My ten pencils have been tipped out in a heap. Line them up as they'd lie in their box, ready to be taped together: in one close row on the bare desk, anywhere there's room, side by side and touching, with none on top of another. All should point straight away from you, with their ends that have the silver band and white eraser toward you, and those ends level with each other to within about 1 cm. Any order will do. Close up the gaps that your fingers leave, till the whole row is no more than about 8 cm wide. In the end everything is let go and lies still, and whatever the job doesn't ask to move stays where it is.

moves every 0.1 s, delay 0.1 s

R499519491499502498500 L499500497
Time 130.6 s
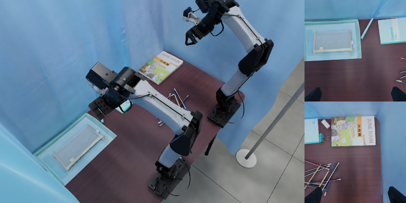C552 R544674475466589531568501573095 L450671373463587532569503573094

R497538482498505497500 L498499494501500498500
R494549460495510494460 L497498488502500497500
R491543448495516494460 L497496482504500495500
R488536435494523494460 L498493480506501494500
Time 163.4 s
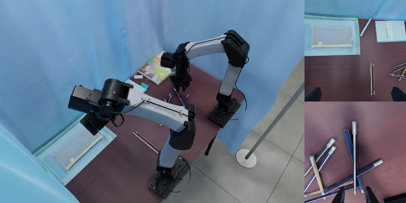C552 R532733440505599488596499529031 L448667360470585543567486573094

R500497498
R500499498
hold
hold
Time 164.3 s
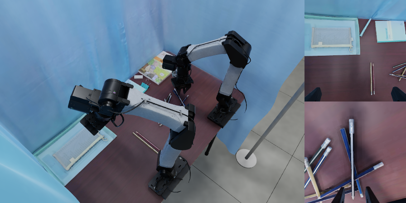C552 R533737439504599488596500529031 L448667360470585543567486573094

R493526502
R493520502
R494517502
R496511501
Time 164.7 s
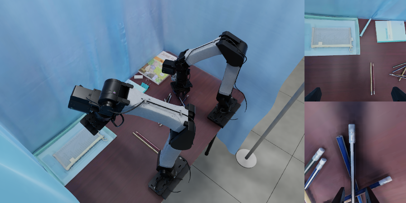C552 R533744440503599489596501529031 L448667360470585543567486573094

R497507501
R498504500
R500504499
R501504499
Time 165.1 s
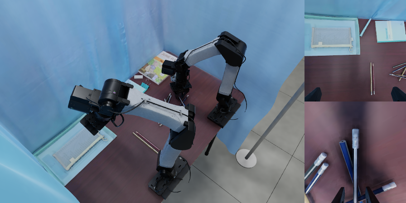C552 R532746440501599489596502529031 L448667360470585543567486573094

R501504499
R501504499
R501504499
R501504499
R501504499
R501503499
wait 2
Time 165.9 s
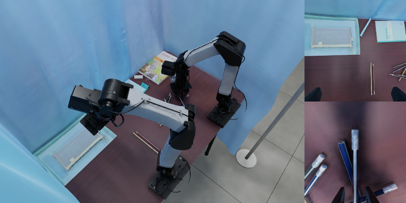C552 R532746440502599489596501529031 L448667360470585543567486573094

hold
R500500499499500499468
R500500499499500499468
R500500500500500499488
R500499500500500500495
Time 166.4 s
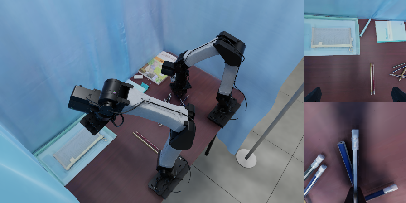C552 R532747440502599489596501529006 L448667360470585543567486573094

R500499500500500500495
R500500500500500500495
R500490500
R500479500
R500466500
R499455500
R498459498500497501495
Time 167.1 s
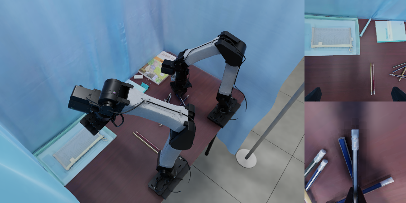C552 R532742440503599488596501529006 L448667360470585543567486573094

R501469494500493499495
R501479489500485498495
R499482486500479498495
R493482482501470500495
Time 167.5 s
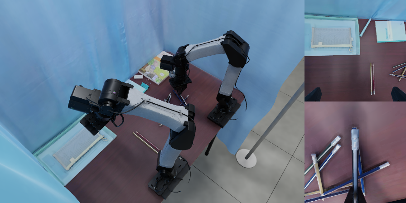C552 R530735438504599489593501537006 L448667360470585543567486573094

R489483480501463501495
R487485477502454501495
R485488476503449501495
R484490474503443501495
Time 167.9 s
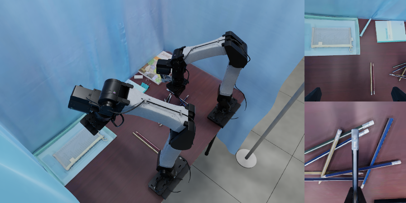C552 R526731429506599490572503569006 L448667360470585543567486573094

R482491472503438502495
R480491470503434502495
R478492469502430503495
R476494468502427503495
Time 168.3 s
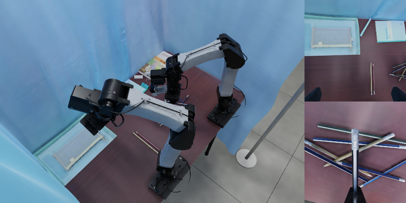C552 R520730418508600496517502599006 L448667360470585543567486573094

R475495467501425503495
R474496466501424503495
R473497465500423504495
R473498465499424504495
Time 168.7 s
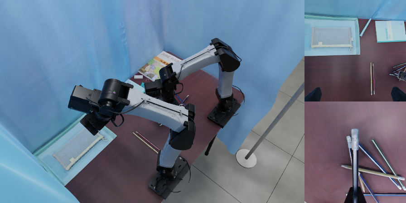C552 R512730403505600502438502578006 L448667360470585543567486573094

R471499465498424503495
R470501465498426503495
R471502465498427503495
R475504467498431503495
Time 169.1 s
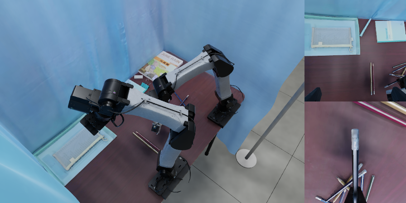C552 R504732392502600502401502516006 L448667360470585543567486573094

R476505468498435502495
R478507472498441501495
R479509474498446501495
R484511478498454500495
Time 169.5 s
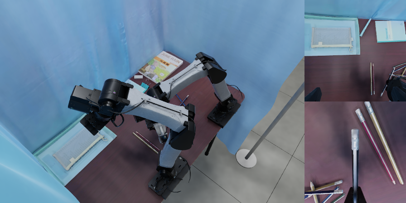C552 R498735383501600502407501464006 L448667360470585543567486573094

R486511480498460500495
R489513485498470500495
R491514488497477500495
R494516492497486500495
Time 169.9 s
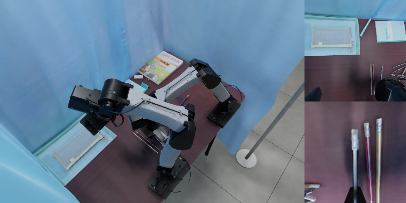C552 R494740378501600502426502433006 L448667360470585543567486573094

R496518494498492500495
R498518496498495500495
R501519498499497499495
R501516498
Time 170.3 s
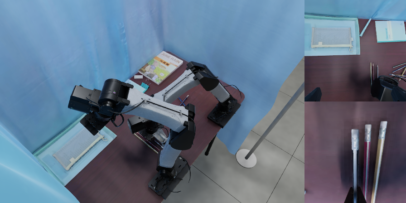C552 R493745376500600501432500427006 L448667360470585543567486573094

R500513498
R501507498
R502502498
R503500499
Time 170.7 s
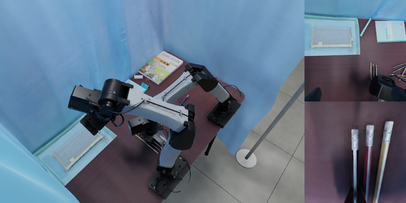C552 R492748376499600500432500426006 L448667360470585543567486573094

R503500499
R503500499
R503500499
R503500499
R503500499
R503500499
R503500499
R502500500
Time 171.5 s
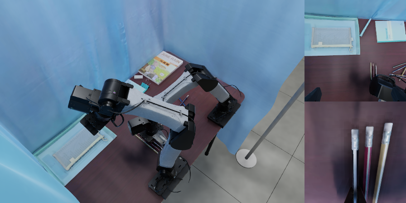C552 R492748376500600500433499426006 L448667360470585543567486573094

hold
hold
hold
hold
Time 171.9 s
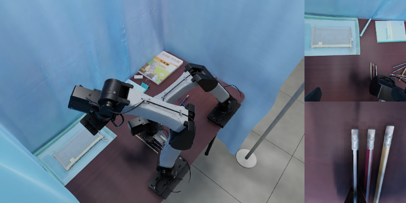C552 R493748376501600500433500426006 L448667360470585543567486573094

hold
hold
hold
hold
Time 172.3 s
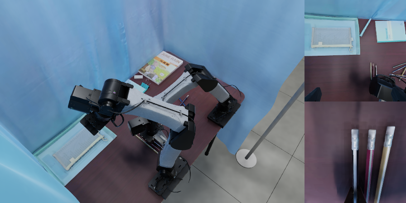C552 R493748376501600500433500426006 L448667360470585543567486573094

hold
hold
R500500500500500500514
R500500500500500500505
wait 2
